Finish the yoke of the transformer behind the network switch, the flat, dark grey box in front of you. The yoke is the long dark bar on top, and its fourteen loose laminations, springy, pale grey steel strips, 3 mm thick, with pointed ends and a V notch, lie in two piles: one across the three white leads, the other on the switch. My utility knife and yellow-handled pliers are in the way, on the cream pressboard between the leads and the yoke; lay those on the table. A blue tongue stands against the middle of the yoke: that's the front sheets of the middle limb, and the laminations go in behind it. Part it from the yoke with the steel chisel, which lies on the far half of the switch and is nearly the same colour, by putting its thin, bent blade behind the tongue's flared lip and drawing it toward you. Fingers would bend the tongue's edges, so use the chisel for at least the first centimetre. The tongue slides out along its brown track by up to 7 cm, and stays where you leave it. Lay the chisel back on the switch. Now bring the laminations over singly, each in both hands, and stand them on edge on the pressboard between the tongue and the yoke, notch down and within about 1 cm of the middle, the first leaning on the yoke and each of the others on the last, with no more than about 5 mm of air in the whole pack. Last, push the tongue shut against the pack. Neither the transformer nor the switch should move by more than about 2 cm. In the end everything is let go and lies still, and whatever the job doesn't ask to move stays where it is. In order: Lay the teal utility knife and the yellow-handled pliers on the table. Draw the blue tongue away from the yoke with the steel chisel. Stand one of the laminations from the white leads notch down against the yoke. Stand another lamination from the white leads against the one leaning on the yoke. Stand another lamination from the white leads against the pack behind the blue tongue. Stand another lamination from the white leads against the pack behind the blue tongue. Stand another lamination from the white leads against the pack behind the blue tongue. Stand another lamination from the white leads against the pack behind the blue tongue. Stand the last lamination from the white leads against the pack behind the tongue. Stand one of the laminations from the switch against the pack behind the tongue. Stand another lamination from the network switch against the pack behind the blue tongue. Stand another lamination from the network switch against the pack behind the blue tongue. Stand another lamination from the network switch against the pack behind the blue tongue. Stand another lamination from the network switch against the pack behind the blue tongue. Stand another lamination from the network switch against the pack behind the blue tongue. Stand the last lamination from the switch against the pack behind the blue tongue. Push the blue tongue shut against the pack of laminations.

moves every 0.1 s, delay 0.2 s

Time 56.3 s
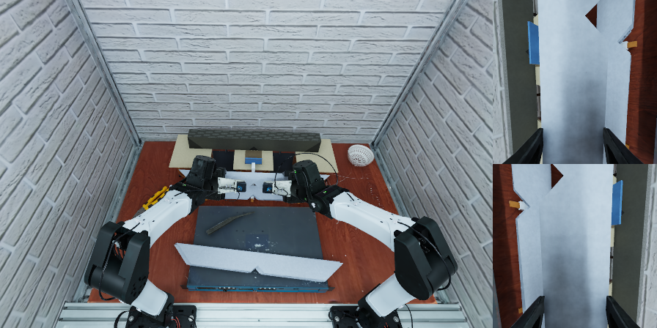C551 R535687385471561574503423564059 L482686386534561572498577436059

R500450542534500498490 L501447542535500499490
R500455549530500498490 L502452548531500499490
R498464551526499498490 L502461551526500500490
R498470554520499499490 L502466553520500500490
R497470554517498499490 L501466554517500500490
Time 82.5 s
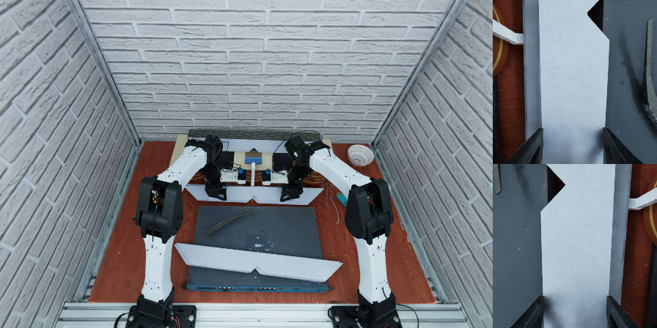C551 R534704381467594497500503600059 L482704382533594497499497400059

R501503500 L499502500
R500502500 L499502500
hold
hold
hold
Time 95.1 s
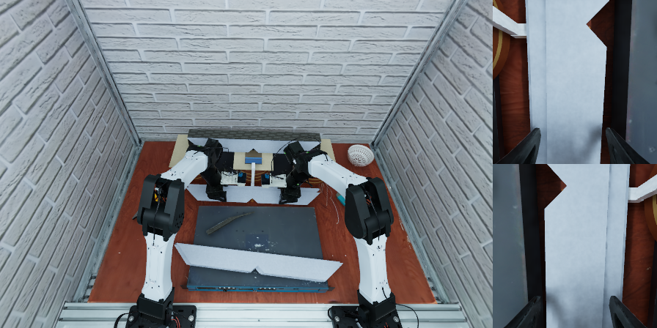C551 R534712384467594503502498600067 L481712386532595502498503400066

R500502501 L500503500
R500505502 L499506501499499500500
R500507502499500499500 L499509500
R500509502 L499512500498499501500
R500509502 L500511500
R500505503 L499509499
R500503503 L499505500
R500502503 L499503500
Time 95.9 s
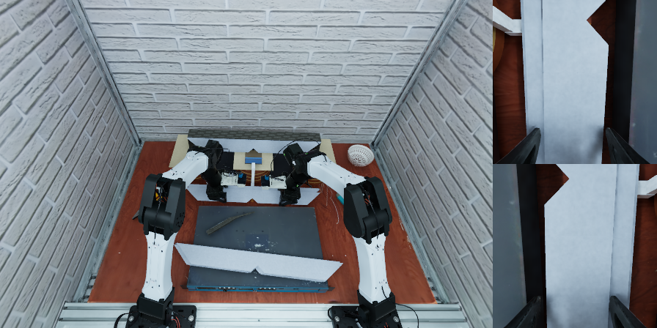C551 R534715383468595501502500600067 L481714386532595500498501400066

R499502503 L499503500
R499502503 L499504500
R500502502 L499503500
R500502502 L499503499
L499503498
L499503498
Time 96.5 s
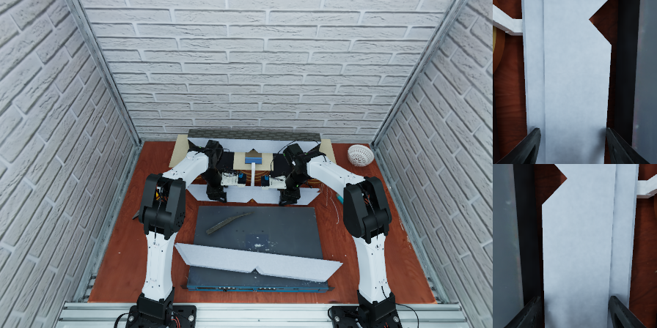C551 R534715384467595502502499600067 L481714386532595501498502400066

L499502499
hold
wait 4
R501500500499500499494 L499501500499500500493
R500500500499500500494 L499501500499500500494
hold
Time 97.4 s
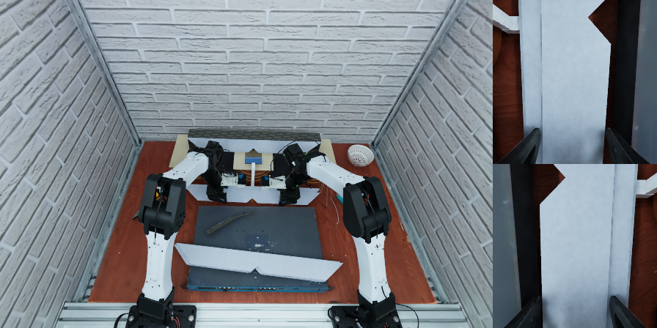C551 R534715384468595502502499600063 L481715386532595501498501400062

hold
hold
hold
R500501499 L500501499
R500503499 L500503499
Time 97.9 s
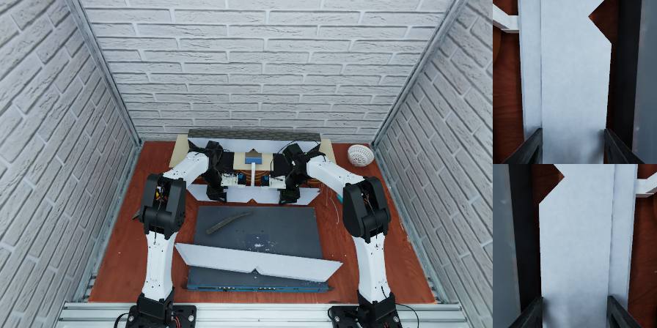C551 R534715384468595502502499600062 L481715386532595500498501400060

R500503499 L500503499
R500502499 L500503499
R500502499499500500481 L500503499499501500482
R500503499499500500481 L500503499499501500482
R500502499499500500484 L500503498499501500484
R500502499499500500484 L501503498499500500484
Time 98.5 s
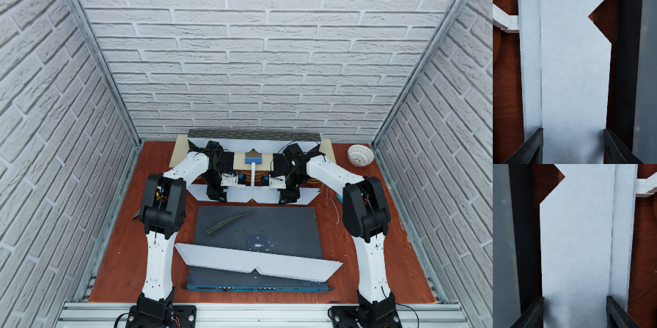C551 R534715384468595502502499600059 L481715386532595500498501400059

R500502499499499500484 L500503498499500500484
R500491496 L500491495
R500480493 L500480492
R500472485 L500472484
R500464479 L498464479
R501466483 L498465483
R501468489504501500490 L498467488504501500490
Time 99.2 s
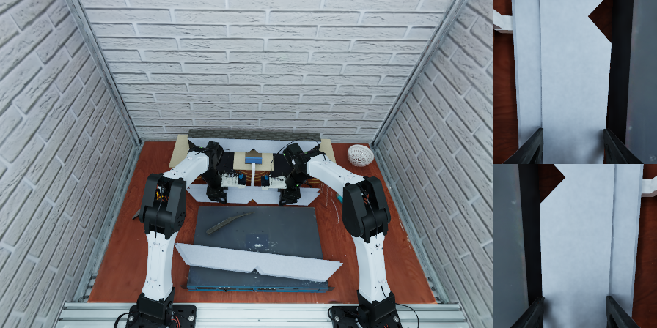C551 R534714381468595497502503600059 L482714383532595497499497400059

R502473492503501500490 L498473492503501500490
R502480495503501500490 L498479495503501500490
R502481497504501500490 L498480496504500500490
R502481498504501500490 L498480498504500500490
R502482500505501500490 L498481499505500500490
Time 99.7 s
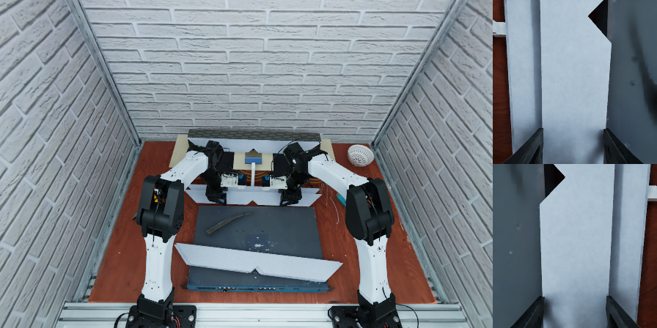C551 R534710379468595497502504600059 L482710380532595496499496400059

R501486502504501500490 L499484501504500500490
R502493502 L499492501
hold
R501504501 L498502500
R501503501 L499502500
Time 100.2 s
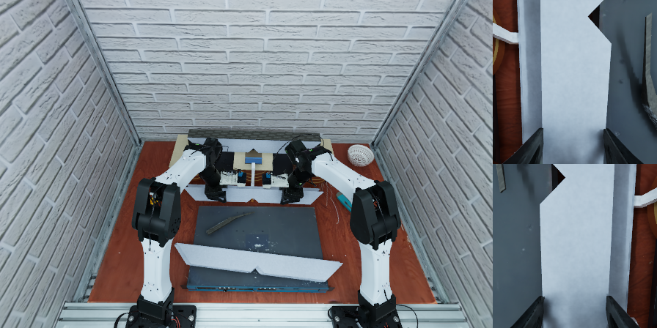C551 R534705378467594501502500600059 L482705380533595500498500400059

R501503501 L499502500
R501503501 L499502500
R500503501 L499502500
R499502501
R499502501
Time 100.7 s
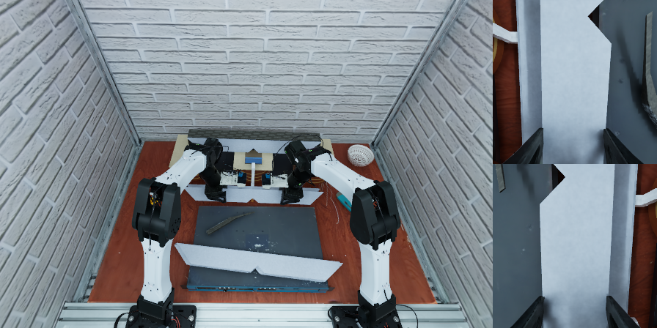C551 R534706378468595501502500600059 L481706380532595500498500400059

R499502501
R499502501
R500490508508500499490 L500489508508501500490
R500478516516500499490 L500477516515501500490
R500470518522501499490 L500468519523501499490
R501461520527501499490 L500462520528501499490
R502460518530501499490 L500463518530502498490
R503465517531501499490 L501467519531502499490
R503471516531501499490 L502472519532502499490
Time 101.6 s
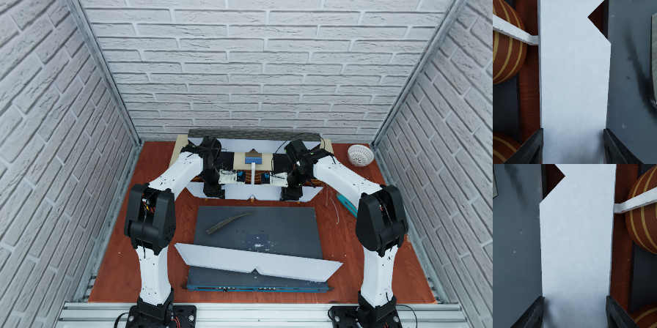C551 R533698381468592522502478597059 L480697382532593521498522403059

R503471517532501498490 L502474519532501499490
R502469518533501498490 L501472520533501499490
R502466520535501498490 L502469521535501499490
R503463521536501498490 L502466522536501499490
R503461521536501498490 L502464523536501499490
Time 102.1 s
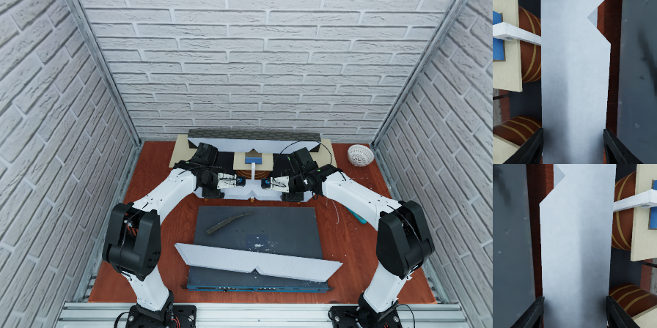C551 R534694381469582548502450586059 L481692382533582547498550414059

R503459522536501498490 L502462524536501500490
R503457522537501498490 L502461525537501500490
R503455523537501498490 L502459525537500500490
R502452524537501497490 L501457526537500500490
R502448529538501497490 L501453531538500500490
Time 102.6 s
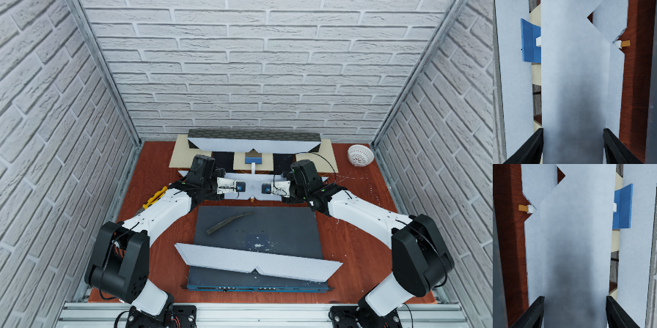C551 R534689384469564570502427568059 L481687385533565569498573432059

R503445531538501497490 L501450534538500500490
R504446539535501498490 L502451542535500500490
R503450546532501498490 L502454549532501500490
R502459548527500498490 L502462550527501500490
R501464551522500498490 L501468553521501500490
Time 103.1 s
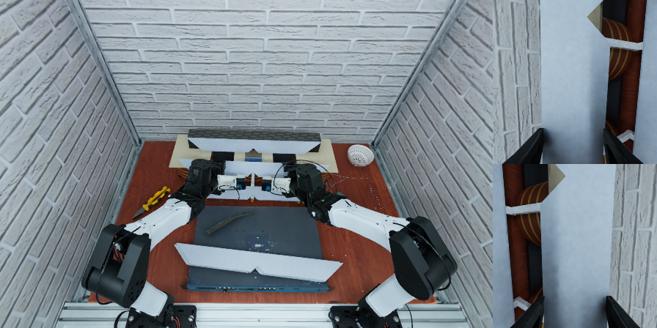C551 R534679393471538588501409541059 L482678395533539586499591459059

R500465552518499499490 L501469553518501500490
R501467554515499499490 L501471556515501500490
R500473539512499499490 L500477541512501500490
R500482537510498499490 L500487539510501500490
R500489538509498499490 L500493541509501500490
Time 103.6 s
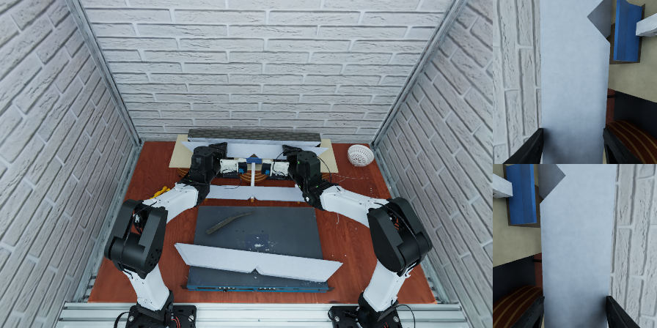C551 R535676412472528592502404530059 L482674413532528590499596471059

R500492544509498499490 L500496547509501500490
R500503536508498499490 L500508538508501500490
R499508524508498499490 L499513526508502500490
R498508516508498499490 L499513518508502500490
R498505513509498499490 L499510516509502500490
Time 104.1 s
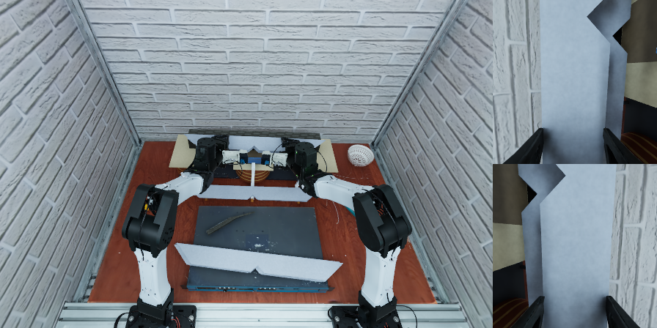C551 R535683423472528592502405530059 L483681424532529590498595470059

R499502512509499499490 L499507514509501500490
R499500510509499499490 L499505512509501500490
R499499509509498499490 L499504510509502499490
R499497508508498499490 L499503509508502499490
R499495506508498499490 L499500508508502499490
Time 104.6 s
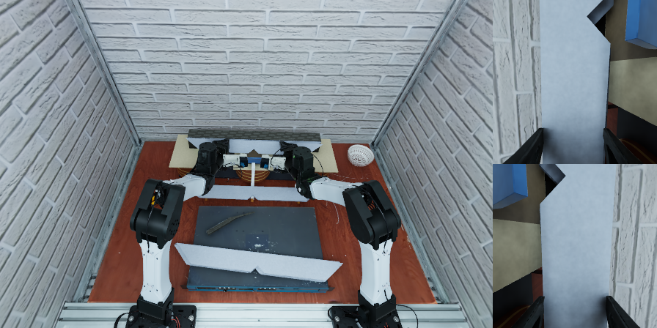C551 R535690426472527592502404529059 L483688427532527591498596472059

R500495506507499499490 L499500508507502500490
R500496507507499499490 L499501509507502500490
R500499508506499499490 L499504509506502500490
R499500508506498499490 L500505510506502500490
R499498508506498499490 L499502509506501500490
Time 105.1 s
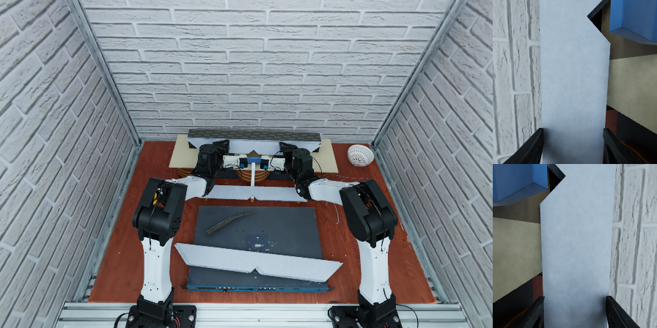C551 R535691427472525593501404527059 L482690428532526591499596473059

R500497507505498499490 L500501508505502500490
R500497506505499499490 L500501507504502500490
R500497506504499499490 L499501506504502500490
R500497506504499499490 L499501506504502500490
R500497506504499499490 L500501506504502500490
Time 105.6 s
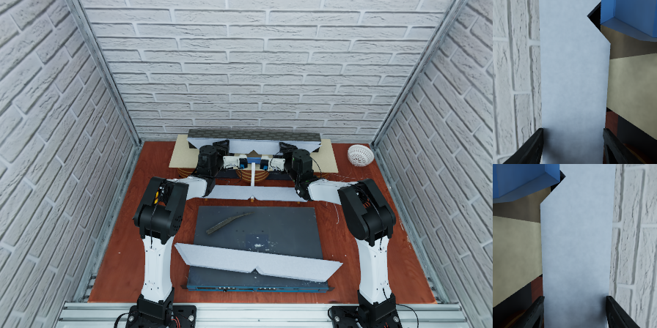C551 R535692427472524593501403525059 L482690429532524592499597475059

R500497505504499499490 L500501506503501501490
R500497504 L500500504
R500497502 L500499502
R500498501
R500497501
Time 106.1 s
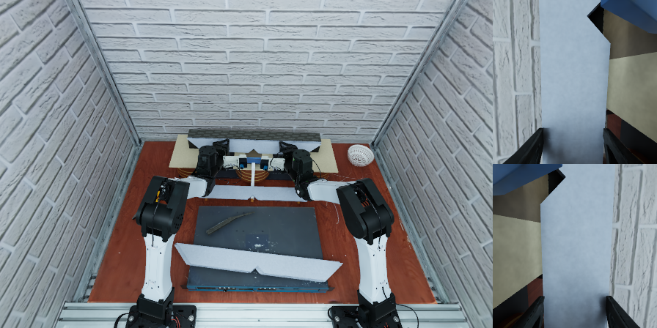C551 R535692428472522593501403523059 L483690430533522592500597477059

R500498501
R500498500
hold
hold
R500498500
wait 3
R499498500500500500530 L499501500500500501530
R499498500500500500530 L499501500500500501530
R499498500500500501522 L499499500500499498522
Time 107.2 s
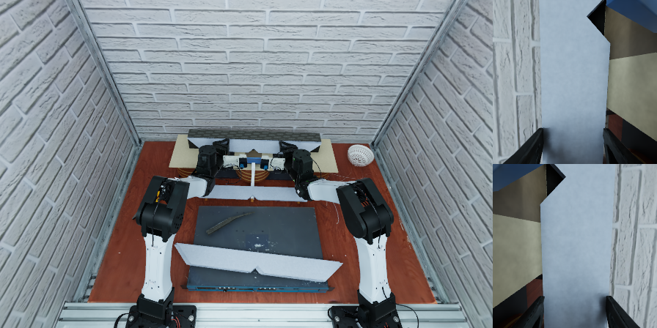C551 R535691429471521593500403522065 L483690430533522592496597478065

R498499499 L500495500501499494500
R498499499 L501493500501499493500
L501493500501499493500
R498494486497500503500 L501489486498499494500
R498490472494500502500 L500486472495499496500
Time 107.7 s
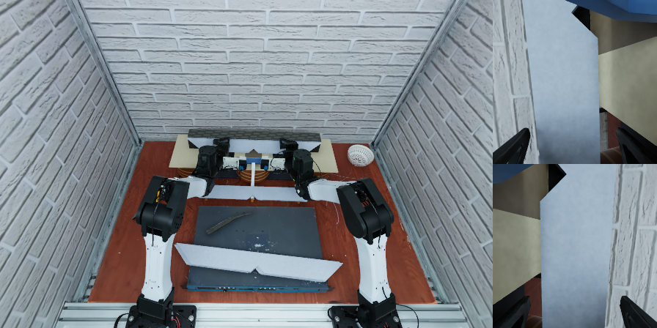C551 R536691429472521593498402522087 L482691430533523592494597477087

R500487464486500502500 L500482464488500498500
R498479462481500502500 L501470465483500498500
R496478465477500503500 L503467468480500498500
R497489464473500502500 L504479467475501499500
R498504464469500501500 L505493465471501500500
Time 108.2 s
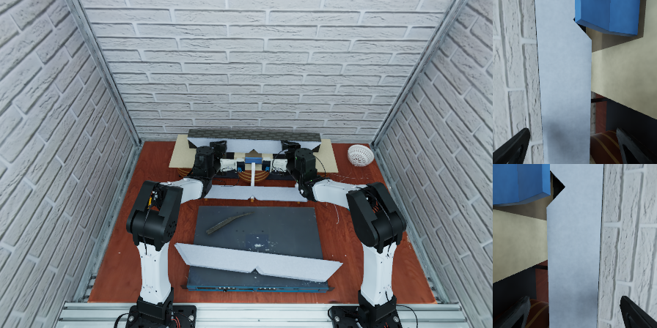C551 R536684419471535589501407536087 L480685421532537588498592462087

R498513461467500500500 L504504461468502501500
R497518457466499500500 L504510457468502501500
R497518455466499501500 L505510455468503500500
R497516453467498502500 L506508454469503499500
R497514453467498502500 L506505454469503499500
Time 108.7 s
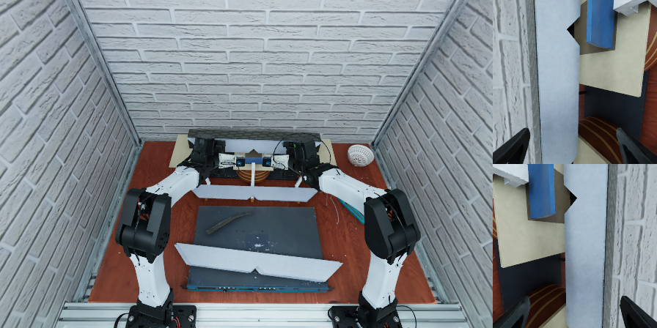C551 R536687410473563573502425566087 L479688411529564571498574433087

R497514453467498502500 L507506454469503499500
R497516453467499502500 L507509453468503499500
R498524454466499501500 L507518453467503499500
R499533454464498500500 L506527453465503499500
R499543457463498500490 L506534456464503499489
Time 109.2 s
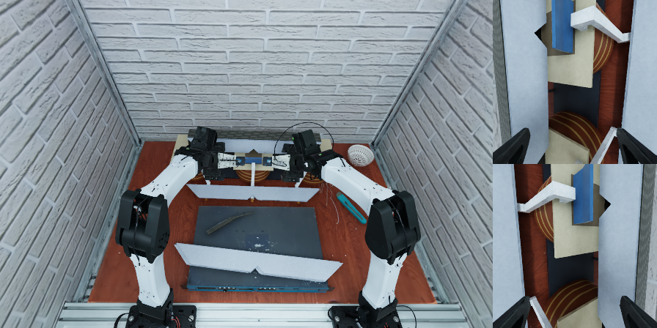C551 R535686400470580551504447585087 L479688401530582549499551414087

R501545460462498500490 L506534459465502498489
R501547467464498501483 L506536467468501498483
R502545473468498501488 L507535471471501497489
R503541477472498501493 L506531477475501497493
R502529477478498501500 L504519480481501497500
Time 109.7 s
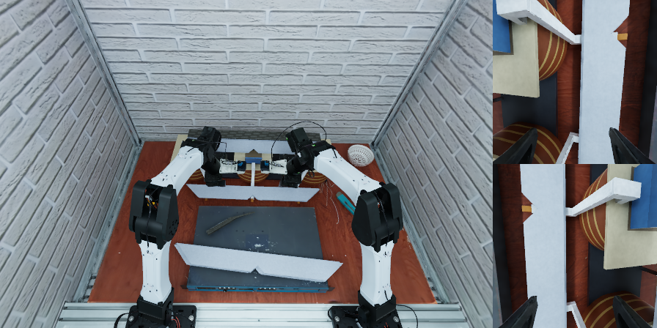C551 R534700394469593521503479598067 L481702394530594518498520402067

R501522479484498501500 L503513482486500497500
R500517480488498501500 L503509484490500497500
R500518482490498501500 L503509486492501497500
R501521483490498501500 L503512487492501497500
R502523484489498500500 L503514486491501497500
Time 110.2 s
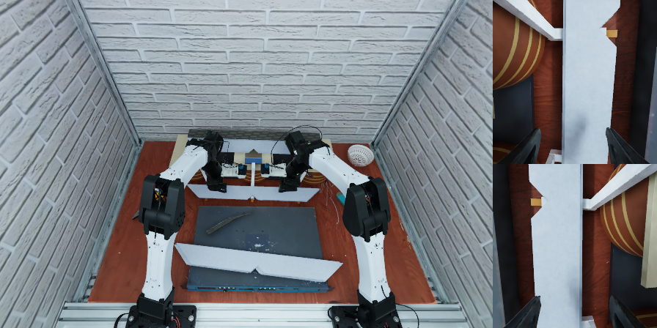C551 R534705393468594513503488599067 L481707393530595511499511401066

R502525484489498500500 L502515486492501498500
R502524484490498500500 L502515486492501498500
R501521485491498500500 L502514486492501498500
R501517484491498500500 L503512487492501498500
R502516484491498500500 L502510486493501497500
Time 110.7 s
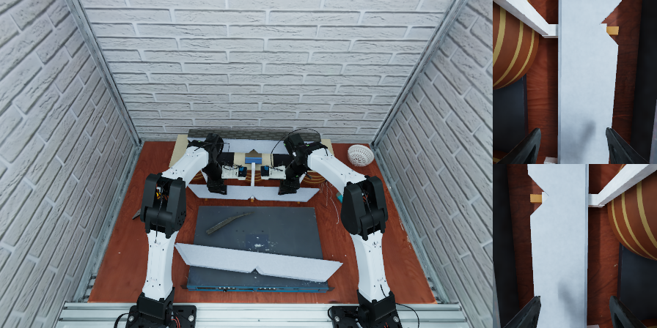C551 R534709393467594510503491600067 L481711393530595508499509400066

R502516484491498500500 L502507486493501497500
R502514484492498500500 L502504487494501497500
R502513484492498500500 L503502487494501497500
R502513483492498500500 L503502487494501498500
R502511485492498500500 L502502488494501498500
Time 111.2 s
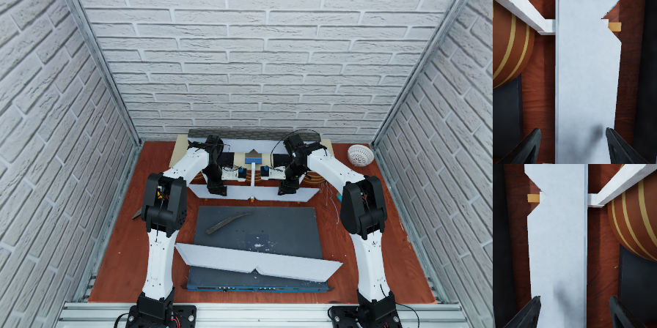C551 R534711392467594508503492600067 L481712393531595507499508400066

R502509488494499499500 L501502490495501499500
R502505492496499499500 L500502492496501499500
R501501496 L500502495
R500499498 L499502498
L499502500
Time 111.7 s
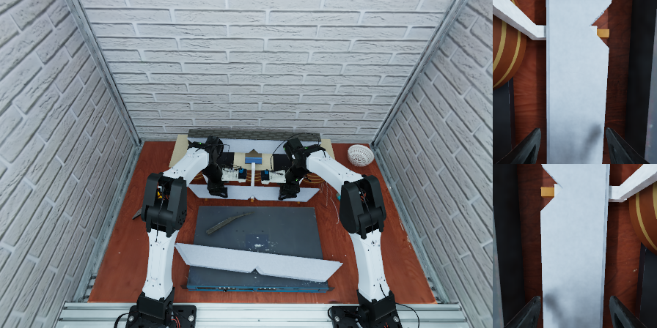C551 R534713389467594502501498600067 L482712390533594503499503400066

hold
R500498501
R500498502
R500498501
R499498501
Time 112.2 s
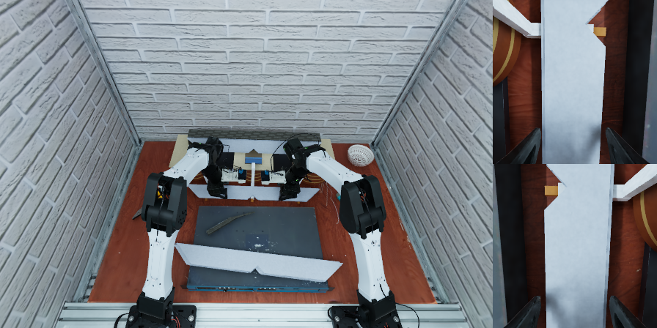C551 R534713388467595501501499600067 L482713390533594502499502400066

R499498502
R500498502
R500498502
R500501501 L500502501
R500504501500501500500 L500505501
R500506501499501500500 L500508501500500501500
R501509500 L500510500498500501500
R500509500498500499500 L500510499
R500508500 L500506500
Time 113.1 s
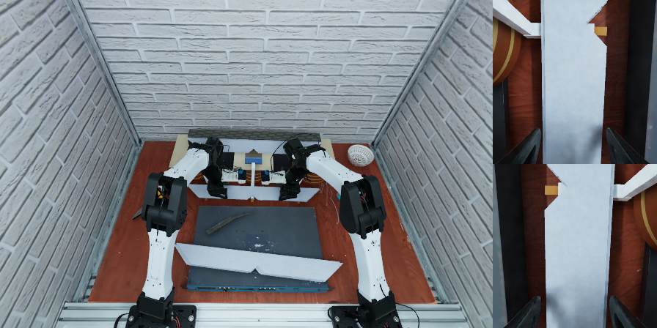C551 R534714388468595501501499600067 L482714390533594501498502400066

R500507500 L500501501
R500503501
hold
hold
hold
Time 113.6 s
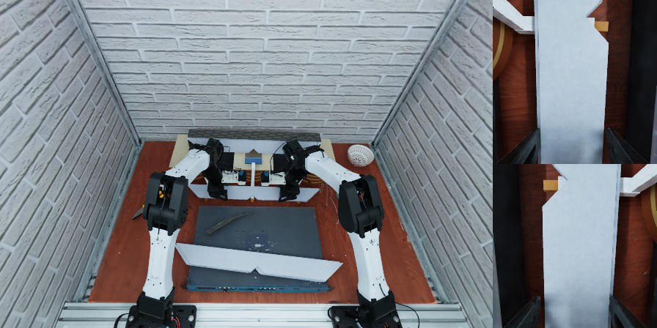C551 R534715388468595500501500600067 L482716389533595500498500400066

hold
hold
hold
hold
hold
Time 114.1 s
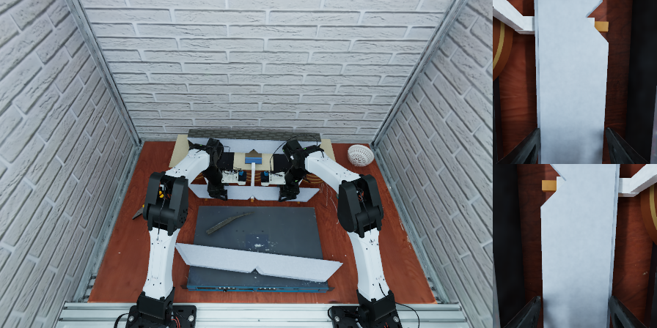C551 R534716388468595500501501600067 L482716390533595500498501400066

L500500500500500501476
L500500500500500501476
R500500500500500500494 L500500499500500501484
R500500500500500500494 L500500499500500501484
L500500499500500501484
hold
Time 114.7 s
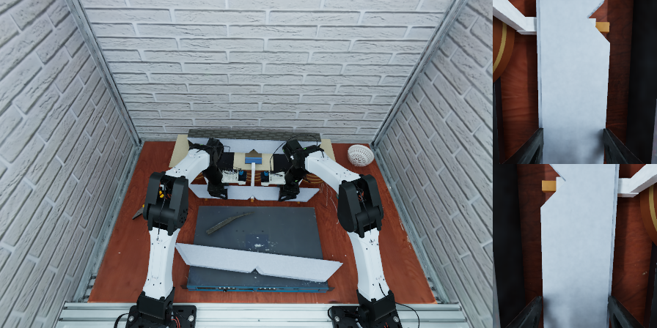C551 R534716389468595500501501600062 L482716390533595500498501400059

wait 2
R501502499
R501504499
R500503499
R500503499
R500504499500500500481
R501504499500501500481
R501503499500500500484
R501503499500500500484
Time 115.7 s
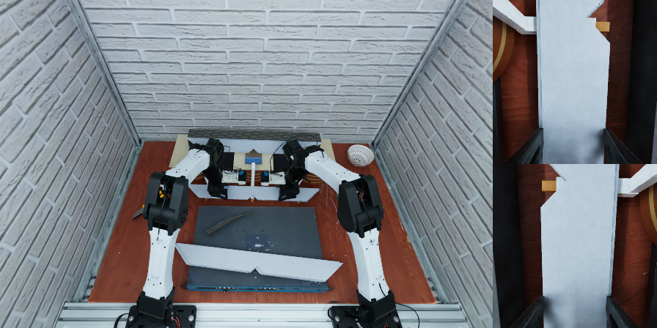C551 R534716389468595500501501600059 L482716390532595500498501400059

R500503499500500500484
R500491496 L499488496
R501479493 L499477493
R501470485 L499468486
R502462478 L499460478
R503463482 L499462480
